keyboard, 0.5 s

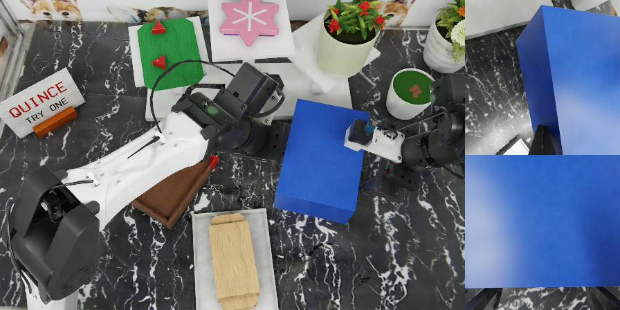R 237 706 324, -51 84 17, 26 -4 97, 87. L 83 705 360, 57 80 17, 79 -48 -38, 0. Camera 836, -1 90 44, 100 1 0

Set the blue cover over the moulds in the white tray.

R> a3 s3 L> a2 f1 s2 q1
